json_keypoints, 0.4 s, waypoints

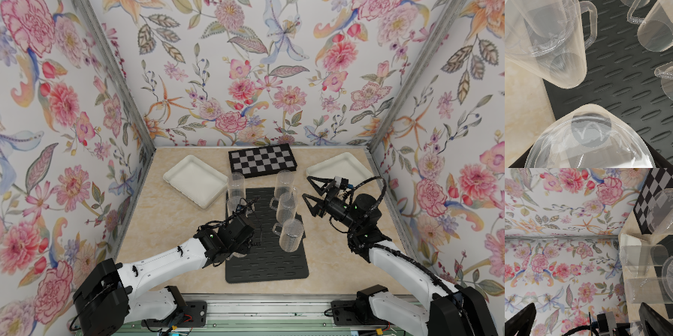R 318 -128 264, 71 71 -2, -2 -1 -100, 92. L 224 102 110, 55 -19 -81, -30 -95 1, 72. Camera -121 59 901, 64 -1 -77, -1 -100 0
{"right": {"points": [232.9, -212.3, 266.4, 319.1, -127.0, 319.4, 316.3, -128.0, 207.7]}, "left": {"points": [157.8, 123.9, 207.9, 209.9, 57.7, 110.8, 237.7, 145.7, 109.5]}}

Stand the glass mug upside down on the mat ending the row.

{"right": {"points": [232.9, -212.3, 266.3, 319.1, -127.0, 319.4, 316.3, -128.0, 207.5]}, "left": {"points": [145.9, 129.5, 229.1, 195.4, 53.8, 132.4, 228.6, 160.6, 130.4]}}
